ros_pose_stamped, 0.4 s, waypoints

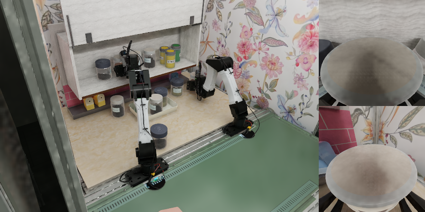R 492 -401 48, 85 -50 -18, -51 -86 -2, 91. L 619 111 245, 98 1 -19, 1 -100 0, 79. Camera -668 694 866, 69 -47 -54, -56 -83 0
right_pose: {position: {x: 0.4916, y: -0.4014, z: 0.0478}, orientation: {x: 0.738, y: -0.210, z: 0.620, w: 0.163}}
right_gripper: {position: 0.0913}
left_pose: {position: {x: 0.6190, y: 0.1111, z: 0.2450}, orientation: {x: -0.771, y: -0.006, z: -0.637, w: 0.004}}
left_gripper: {position: 0.0791}

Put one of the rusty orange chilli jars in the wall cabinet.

right_pose: {position: {x: 0.4978, y: -0.4064, z: 0.0428}, orientation: {x: 0.742, y: -0.201, z: 0.617, w: 0.168}}
right_gripper: {position: 0.0885}
left_pose: {position: {x: 0.6270, y: 0.1087, z: 0.2369}, orientation: {x: -0.768, y: 0.007, z: -0.640, w: -0.002}}
left_gripper: {position: 0.0632}
